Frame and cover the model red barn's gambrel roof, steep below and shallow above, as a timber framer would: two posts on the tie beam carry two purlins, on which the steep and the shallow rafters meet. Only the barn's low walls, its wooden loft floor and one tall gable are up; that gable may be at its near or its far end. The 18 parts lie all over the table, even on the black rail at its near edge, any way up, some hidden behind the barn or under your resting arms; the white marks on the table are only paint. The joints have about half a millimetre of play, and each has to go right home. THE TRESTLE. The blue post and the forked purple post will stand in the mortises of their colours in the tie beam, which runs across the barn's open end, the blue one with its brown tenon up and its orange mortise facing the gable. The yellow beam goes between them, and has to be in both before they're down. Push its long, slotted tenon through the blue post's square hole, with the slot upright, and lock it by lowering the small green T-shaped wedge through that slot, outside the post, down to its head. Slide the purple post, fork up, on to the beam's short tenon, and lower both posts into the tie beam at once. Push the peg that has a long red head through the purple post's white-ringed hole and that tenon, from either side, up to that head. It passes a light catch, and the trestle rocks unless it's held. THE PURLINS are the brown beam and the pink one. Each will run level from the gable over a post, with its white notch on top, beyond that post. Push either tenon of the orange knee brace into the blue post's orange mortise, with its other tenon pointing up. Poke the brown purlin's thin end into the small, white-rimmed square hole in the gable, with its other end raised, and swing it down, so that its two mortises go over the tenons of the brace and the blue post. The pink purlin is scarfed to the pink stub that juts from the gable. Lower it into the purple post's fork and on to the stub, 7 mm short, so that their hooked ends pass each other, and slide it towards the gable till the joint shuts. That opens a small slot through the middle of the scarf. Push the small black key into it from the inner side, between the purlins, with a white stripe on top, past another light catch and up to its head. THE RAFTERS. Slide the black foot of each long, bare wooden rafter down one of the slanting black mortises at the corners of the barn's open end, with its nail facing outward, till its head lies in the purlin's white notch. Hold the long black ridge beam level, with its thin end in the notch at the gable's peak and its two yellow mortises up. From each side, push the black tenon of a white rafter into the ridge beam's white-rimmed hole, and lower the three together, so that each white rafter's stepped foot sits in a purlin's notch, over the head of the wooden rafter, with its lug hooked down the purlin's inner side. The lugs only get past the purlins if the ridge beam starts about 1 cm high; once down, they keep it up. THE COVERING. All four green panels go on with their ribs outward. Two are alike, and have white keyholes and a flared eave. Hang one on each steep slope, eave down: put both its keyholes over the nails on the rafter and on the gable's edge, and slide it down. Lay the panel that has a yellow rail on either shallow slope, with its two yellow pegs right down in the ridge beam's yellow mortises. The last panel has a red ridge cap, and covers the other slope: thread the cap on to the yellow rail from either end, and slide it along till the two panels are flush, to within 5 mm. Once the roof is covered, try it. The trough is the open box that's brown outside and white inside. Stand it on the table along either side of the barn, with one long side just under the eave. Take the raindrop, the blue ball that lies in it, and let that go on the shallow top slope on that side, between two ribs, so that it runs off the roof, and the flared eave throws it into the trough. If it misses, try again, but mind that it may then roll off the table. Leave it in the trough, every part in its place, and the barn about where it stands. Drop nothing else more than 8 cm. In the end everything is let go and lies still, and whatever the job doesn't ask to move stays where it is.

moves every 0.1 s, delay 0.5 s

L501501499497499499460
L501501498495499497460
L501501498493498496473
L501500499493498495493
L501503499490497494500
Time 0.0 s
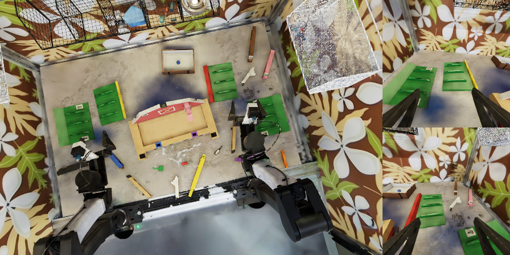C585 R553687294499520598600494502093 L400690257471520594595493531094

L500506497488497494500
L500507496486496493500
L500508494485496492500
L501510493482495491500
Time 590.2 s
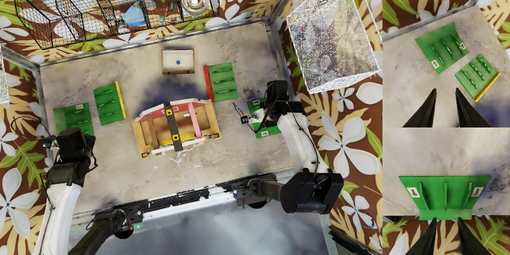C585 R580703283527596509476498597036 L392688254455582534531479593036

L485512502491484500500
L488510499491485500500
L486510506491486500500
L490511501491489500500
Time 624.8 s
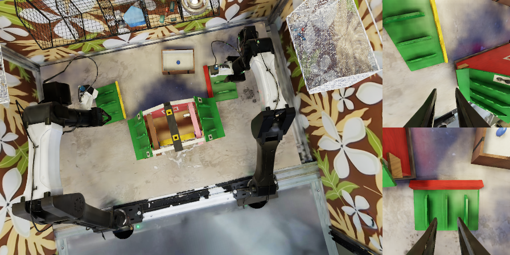C585 R533703324463593493482500598034 L415686274531594511595468502035

R499495501 L490508512507529508500
R499496501 L492508511507529508500
R499497501 L493509510506529508500
R499497500 L493508510506529508500
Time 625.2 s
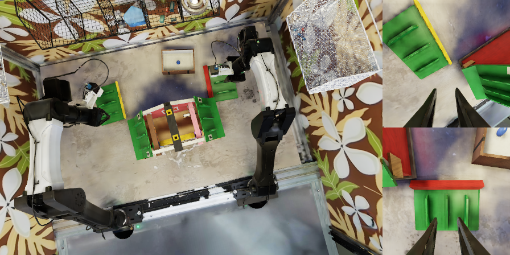C585 R533703324463593493482501598034 L412688276528596509594475475035

R499498500 L493509510506529507500
R499498500 L495509510506530507500
R499497501 L496509509505530507500
R499498501 L497509510505531507500
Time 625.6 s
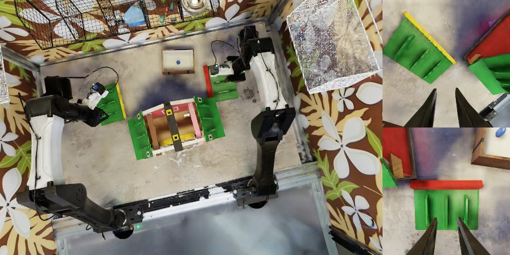C585 R533703324463593493482500598034 L411689278525597508585483450035

L497509509505531507500
L497510508505530507500
L497510508504530507500
L498511508503523505500
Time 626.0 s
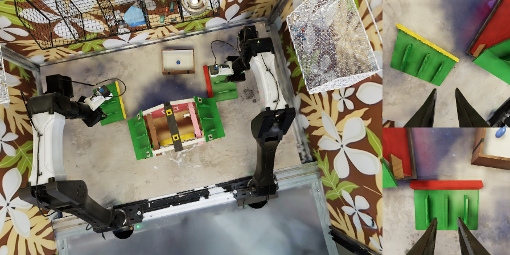C585 R533703324463593493482500598034 L409691280522597507570490429035

L498513508503517504500
L499514506502511503500
L499514506502508503500
L500515505501507503500
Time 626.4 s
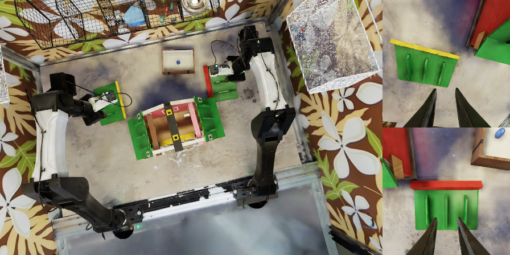C585 R533703324463593493481500598034 L409693281519598506548496412035

L500515505501506503500
L499512505501505502500
L499510505500504502500
L498508504500503502500
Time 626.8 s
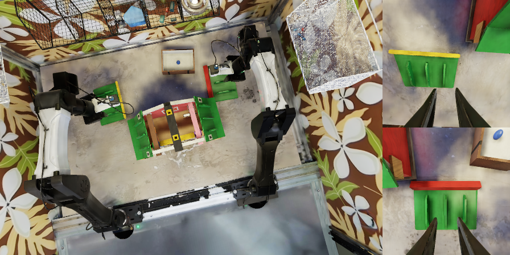C585 R533702324463593494481499598034 L409695282517598505534499406035

L498508504
L499508504
L499508504
L499506504
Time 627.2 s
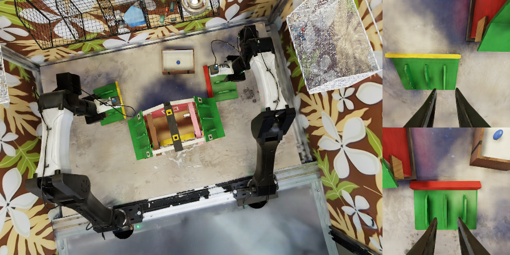C585 R533702324463593494481499598034 L409697282517598505530500405035

L499503503
L499500503
L499497503
L500497502
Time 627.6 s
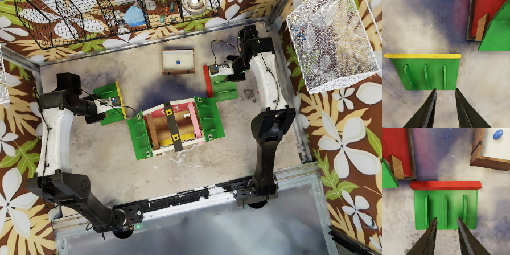C585 R533702324463593494481499598034 L409698282516599505529500404035

L500498501
hold
hold
R498509499 L501508500
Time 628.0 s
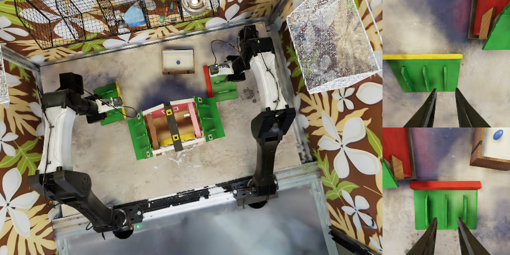C585 R533702324463593494481499598034 L409700283515599504527500404035

R496518498 L503517500
R494524498 L503524500
R493524499 L504526498
R494519503 L502523499
R497512504 L501518499
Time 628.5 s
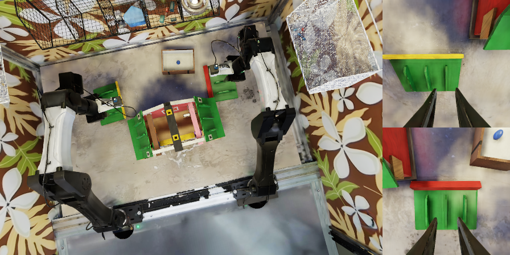C585 R533702324463593494481499598034 L409700283515599505527501404035

R498509504 L501516498
R498509502 L502516498
R497511500 L502517496498498499500
R496511500 L502517496497498499500
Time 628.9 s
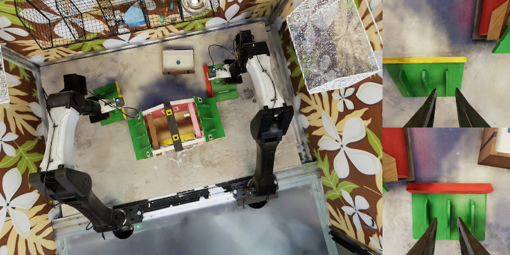C585 R531709322463593491480502598034 L409705284515599506527502404035

R496510501 L502517495497498499500
R497510500 L502517496497498499500
R498509499 L503514495497498499500
R500507499 L502511495497498499500
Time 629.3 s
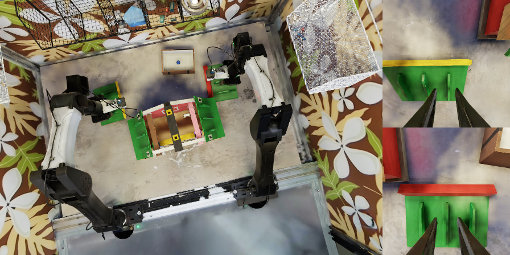C585 R530712323463593493481500598034 L410708285515599507526503404035

R500505500 L502509494497498499500
R501504499 L502508494497498499500
R501504498 L502508493497498499500
R501504498 L502508493497498499500
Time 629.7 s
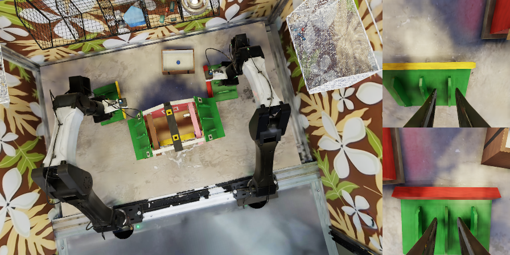C585 R529714323463593493481499598034 L410710285515599507526503403035

R501503499 L501507494497498499500
L501503497
L501502499
hold
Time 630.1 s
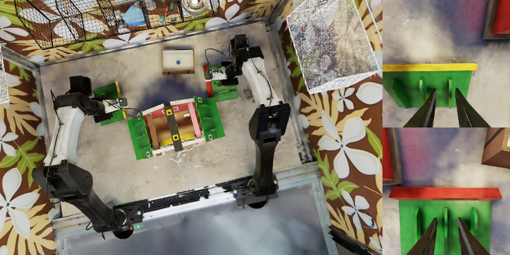C585 R529714323463593494481499598034 L410711285515599507526503403035

hold
hold
R500501500500500500466 L501500499500500500465
R500501500500500500466 L501500499500500500465
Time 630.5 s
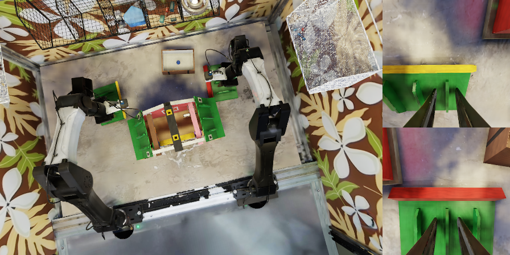C585 R529715323463593493481500598034 L410713284515599505528500404035

R501501500500500500487 L501500500500500500486
L500499500
hold
hold
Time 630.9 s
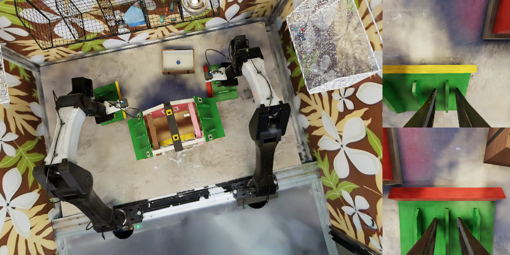C585 R529715323463593493481500598024 L410713284515599505528500404024

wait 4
R505496501 L500492500
R511492503 L500484500
R516486506 L497469498501500499496
R521480509 L493455496501500498496
R517484508 L493458499503500498496
R519485501 L491446495505501496496
R520486494494498500497 L489436489506500494496
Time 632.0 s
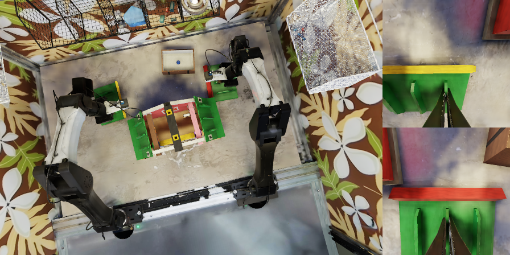C585 R529715323463593493481500598005 L410713284515599504528500404005

R517477483494497501497 L499422483507500492496
R514471474495498503497 L510413480509501492496
R509481472494498503497 L514431484508502494496
R502467467497497504497 L526440482507502494496
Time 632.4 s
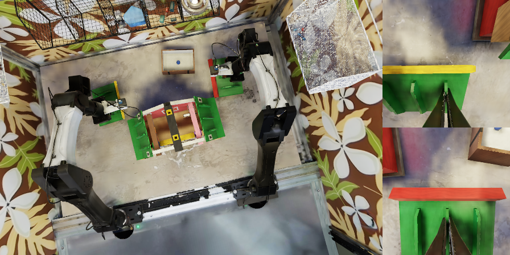C585 R534707327462593498483495598005 L410708282517599501528496404005

R497455465500497506497 L537447479505502493496
R494454458500497507497 L544452478504501494496
R493455460501498507497 L545454477504500494496
R492461463500498507497 L540458479504498494496
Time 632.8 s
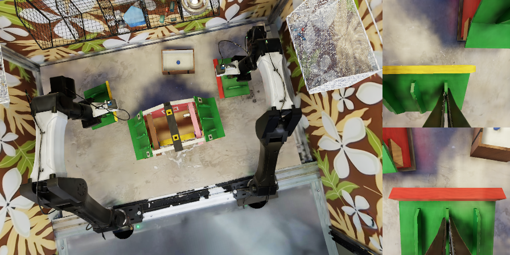C585 R539702323462592493482500598005 L409692277523597504529497404005

R491469463499498507497 L537464481504497495496
R490473462498498507497 L537467483504496495496
R490473460498498507497 L538467483504497496496
R489471461499498507497 L537467485504497496496
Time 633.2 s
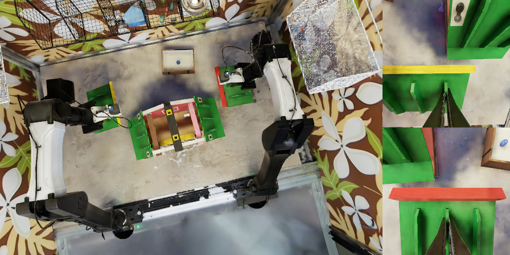C585 R539692311459591490480501598005 L420680272528596506526498403005

R487470459499498507497 L535468486504497496496
R486472458498497507497 L533470486504496496496
R484474457497497507497 L534470486504496495496
R484476456497498507497 L535470485505496495496
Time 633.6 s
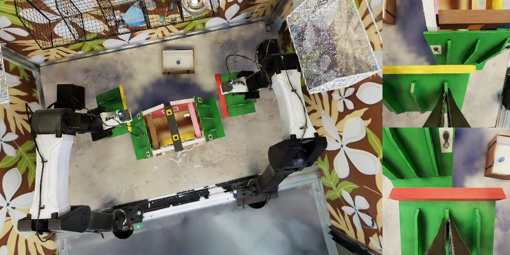C585 R539683300455588490480501598005 L432673266531595506525498403005

R484477456497498507497 L536470485505496495496
R483478456496499507497 L537470485505497495496
R483478458496499506497 L538469486505497495496
R483480458495500506497 L539469487505496495496
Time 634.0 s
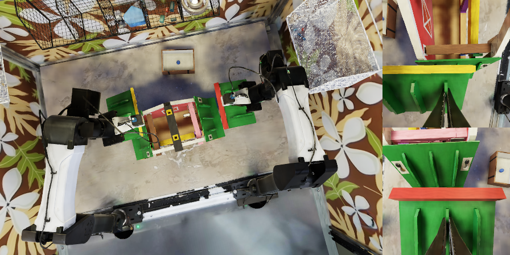C585 R537675288450586490478499598005 L444668262533594507525498403005

R482481457495500506497 L537466489506496495496
R482482456495500506497 L535465490507496495496
R481482456495500507497 L533466491507496495496
R481483457495500507497 L523475495507496496496
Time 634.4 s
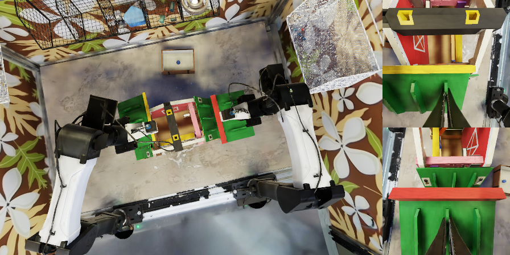C585 R533668274446584489476498597005 L457663257535593506525497403005

R481484457494501506497 L516484499507496496496
R480485457494501506497 L511491503507497496496
R479486458494501506497 L507493504507497497496
R479488459495501506497 L506494504506499497496
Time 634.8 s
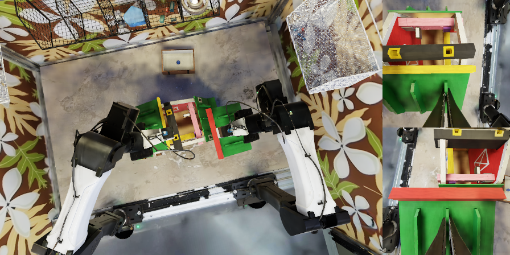C585 R529663261443581487474497597005 L469660252537593505525496403005

R478488461495502506497 L505495504506500497496
R477490463496502506497 L505494505505500497496
R476491466496503506497 L505494505505500498496
R477493472496503506497 L505493505504500498496
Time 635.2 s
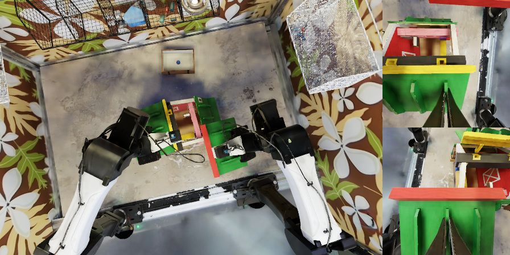C585 R524659247440578485472498596005 L474658250538592507527496404005

R478495479496504505497 L505493505504500498496
R479498487497505504497 L504493505505500498496
R480500492498505503497 L504493505505500498496
R484499498500505502497 L504493505505500498496
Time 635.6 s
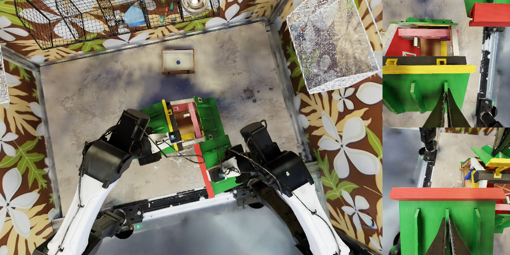C585 R519657231437576481470498595005 L474659250538592509528497404005

R485500505501505502497 L503494504504500498496
R485501508502504502497 L499495502
R485503509503503502497 L498496501
R486503508503502502497 L497496500
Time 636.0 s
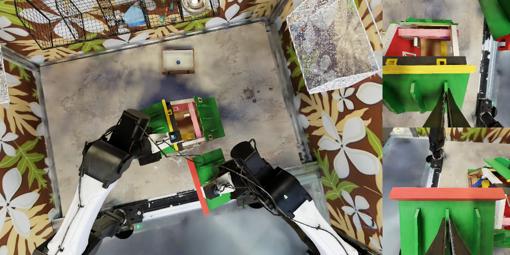C585 R514657221434572477469501595005 L474659250539592509528498404005

R486502509503502502497 L497495499
R486502509503502502497 L498495499
R486501508503502502497 L499497499
R488500508503501502497
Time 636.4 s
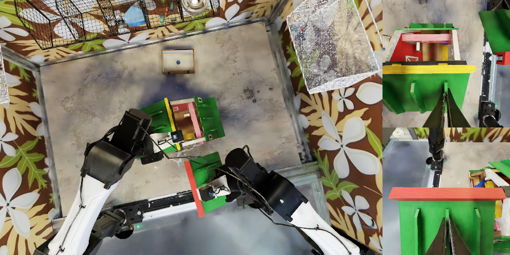C585 R512658219434571478471503596005 L476659251540591511527500404005

R490499509503501502497
R491498509503501502497
R492498508502501501497
R493498508
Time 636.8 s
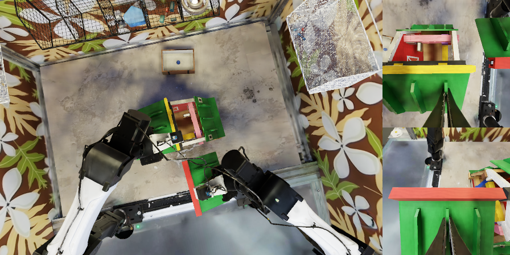C585 R510660219433571478472503596005 L476657251541591512528501404005

R493498508
R494496507503501502497
R495495505503501502497
R497495503
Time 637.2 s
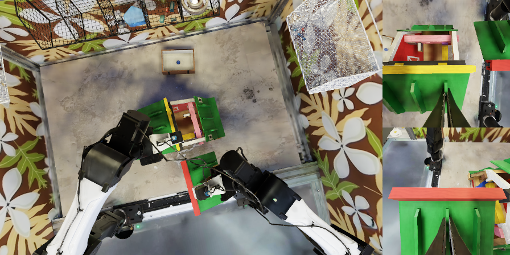C585 R509661219433571478472502596005 L476657251541591513528501404005

R498496501
R499496500
R500496500
R500496500
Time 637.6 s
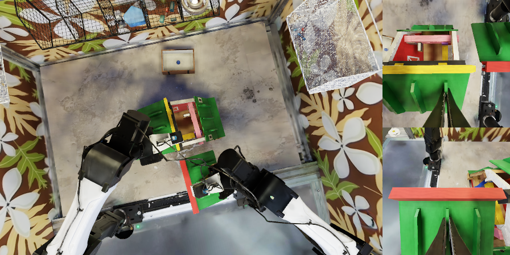C585 R507661220433571479472502596005 L476657251541591513528501404005

R500497499
hold
hold
hold
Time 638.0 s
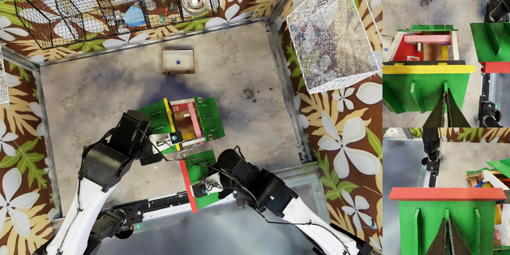C585 R507661221432571481473501596005 L476657251541591513528501404005

hold
L500502503
L499503505
L500504505
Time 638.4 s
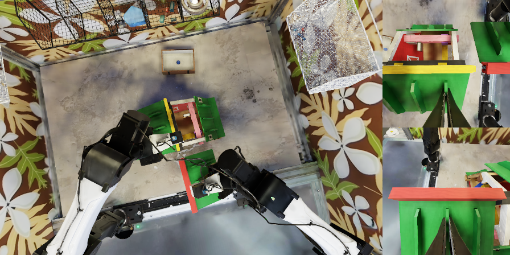C585 R507660221432571481473500596005 L476657251540591512528501404005

L500505505
L501507504
L501508504
L501509504
L501509504
L501509504
L501509504
L501510504
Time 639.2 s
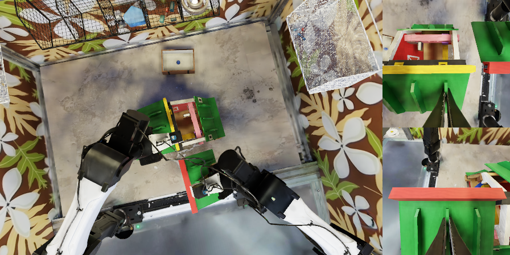C585 R507660221432571481473500596005 L476657251540591513528501404005

L501509504
L501508504
L501507504
L501507502
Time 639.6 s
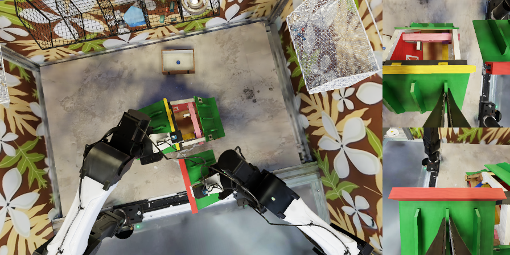C585 R507660221432571481473500596005 L476659251540591512528500404005

L500507500
L500505500503500499496
L500503500503500499496
hold
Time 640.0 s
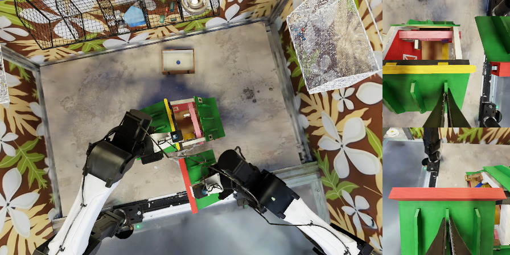C585 R507660221432571481473500596005 L476661251540591511528499404005

hold
hold
hold
hold
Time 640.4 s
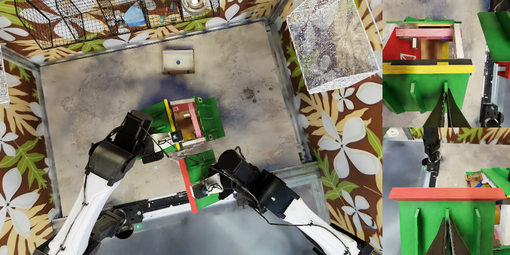C585 R507660221432571481473500596005 L476663251540591512528500404005

hold
hold
hold
R499501503
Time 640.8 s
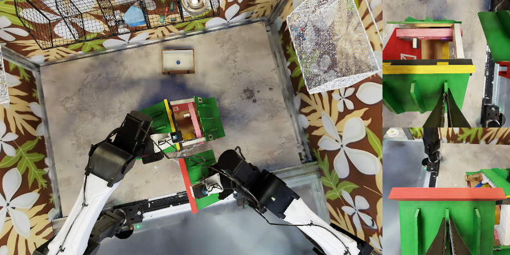C585 R507660221432571481473500596005 L476664251540591512528501404005

R498501506
R497502507500499501497
R496503509
R495504509
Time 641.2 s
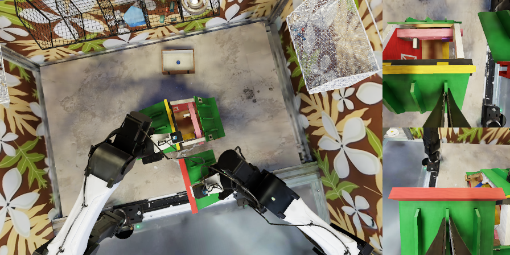C585 R507660221432571481473500596005 L475664251540591513528501404005

R495502508
R494501508
R494499509500498503497
R494499507500498503497
R494499506500498503497
R494498506500498503497
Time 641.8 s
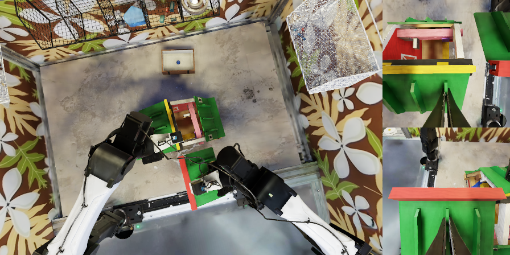C585 R506661223433572481473500596005 L475664251540591513528501404005

R496499507500498503497
R498501507500498503497
R498501505500498503497
R498501502499498503497
